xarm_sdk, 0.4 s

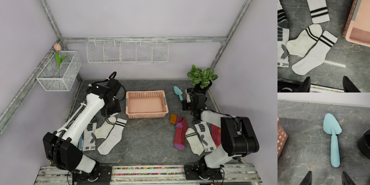R 431 -283 95, 79 10 -61, 12 -99 -1, 47. L 274 198 217, 20 -1 -98, 28 -96 7, 51. Camera -119 58 870, 64 -1 -77, -1 -100 0
right.set_servo_cartesian([431.1, -282.6, 94.8, -179.3, -52.7, 6.3])
right.set_gripper_position(426)
left.set_servo_cartesian([273.7, 198.1, 217.2, 176.1, -11.2, 17.1])
left.set_gripper_position(462)

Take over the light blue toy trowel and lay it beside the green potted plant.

right.set_servo_cartesian([429.7, -282.8, 102.3, -179.5, -53.3, 5.2])
right.set_gripper_position(429)
left.set_servo_cartesian([273.8, 198.2, 217.3, 176.2, -11.2, 17.1])
left.set_gripper_position(470)
